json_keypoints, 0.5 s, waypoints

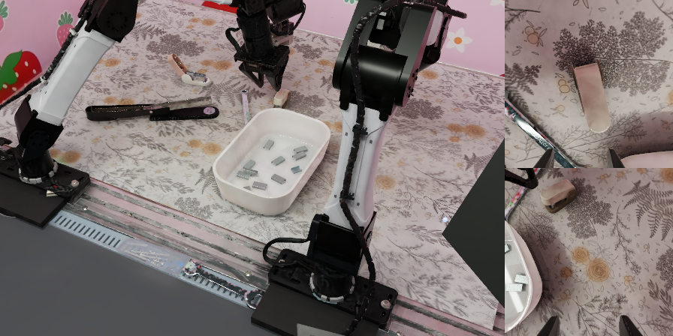R 380 -216 139, 29 56 -78, 86 -51 -5, 45. L 394 -3 79, 19 -12 -98, -9 -99 10, 40. Camera -535 -444 795, 65 34 -69, 45 -89 -2
{"right": {"points": [345.6, -283.0, 232.6, 352.0, -199.4, 140.8, 407.7, -232.4, 137.6]}, "left": {"points": [371.6, 10.9, 195.7, 391.3, -32.9, 81.8, 396.5, 26.2, 75.6]}}

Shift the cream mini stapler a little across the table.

{"right": {"points": [331.9, -293.3, 256.2, 346.2, -205.0, 170.1, 401.0, -238.2, 169.0]}, "left": {"points": [365.5, -18.3, 185.8, 406.0, -45.9, 72.2, 399.8, 13.8, 71.4]}}
